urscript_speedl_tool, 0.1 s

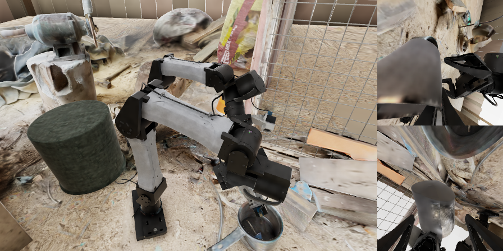R 158 474 435, 32 67 67, -88 47 -6, 94. L 157 444 485, 9 60 -79, -3 -79 -61, 8. Camera 695, 0 59 80, 100 0 0

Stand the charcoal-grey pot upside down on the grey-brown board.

speedl(in_tool([-0.002, 0.003, 0.075, -0.01, -0.05, -0.03]), a=5) # right
rq_move(1) # right
speedl(in_tool([0.000, 0.000, 0.000, 0.00, 0.00, 0.00]), a=5) # left
rq_move(255) # left
